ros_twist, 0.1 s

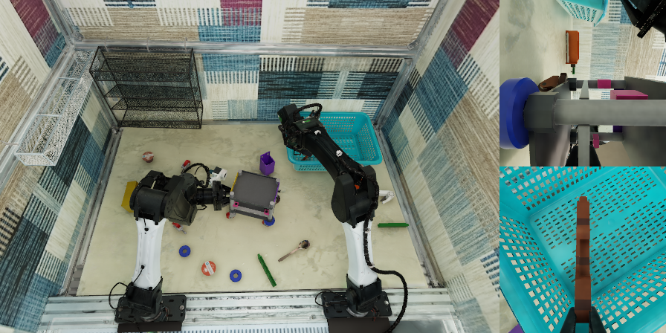R 508 -192 140, 47 -32 -82, -56 -83 1, 11. L 343 46 76, 3 -100 -2, 2 -2 100, 6. Camera -168 33 982, 57 -3 -82, -2 -100 1

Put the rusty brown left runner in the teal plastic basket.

right_twist: {linear: {x: 0.004, y: 0.000, z: 0.006}, angular: {x: 0.00, y: 0.00, z: 0.00}}
right_gripper: {position: 0.026}
left_twist: {linear: {x: 0.000, y: 0.000, z: 0.000}, angular: {x: 0.00, y: 0.00, z: 0.00}}
left_gripper: {position: 0.000}
